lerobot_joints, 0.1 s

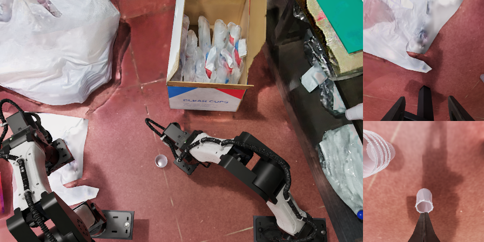R joints 54 127 67 -28 0 0, 214 15 66, 2 4 -100, 81 -59 0, 0. L joints 35 76 45 -58 0 0, 165 394 216, 1 0 -100, 57 -82 0, 55. Camera -2 34 1211, 29 1 -96, 4 -100 0
{"right_j1.pos": 54.0, "right_j2.pos": 126.8, "right_j3.pos": 67.3, "right_j4.pos": -27.9, "right_j5.pos": 0.1, "right_j6.pos": -0.1, "right_grip.pos": 0, "left_j1.pos": 35.0, "left_j2.pos": 76.4, "left_j3.pos": 45.1, "left_j4.pos": -58.2, "left_j5.pos": 0.3, "left_j6.pos": -0.3, "left_grip.pos": 58}

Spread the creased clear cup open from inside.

{"right_j1.pos": 54.1, "right_j2.pos": 128.4, "right_j3.pos": 67.8, "right_j4.pos": -27.2, "right_j5.pos": 0.0, "right_j6.pos": 0.0, "right_grip.pos": 0, "left_j1.pos": 35.0, "left_j2.pos": 76.4, "left_j3.pos": 45.1, "left_j4.pos": -58.2, "left_j5.pos": 0.3, "left_j6.pos": -0.3, "left_grip.pos": 58}
